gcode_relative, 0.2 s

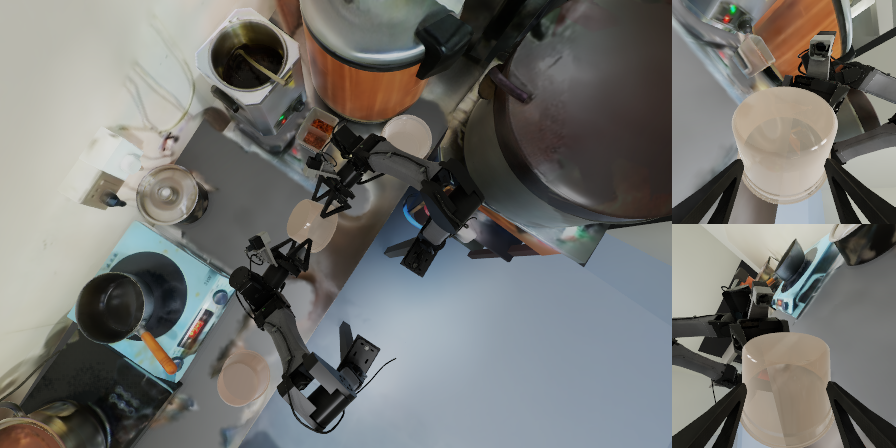R 330 -127 153, 22 94 -27, 57 -35 -75, 87. L 325 -16 136, -2 -98 -20, -54 -16 83, 88. Camera 205 -9 1055, 7 -11 -99, -85 -53 0

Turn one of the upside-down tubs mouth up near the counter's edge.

T1 G91 G1 X-7.7 Y-10.3 Z-4.8 A3.5 B17.5 C-6.5 S86.4
T2 G91 G1 X-5.7 Y-9.5 Z-2.5 A2.4 B16.1 C6.0 S87.0
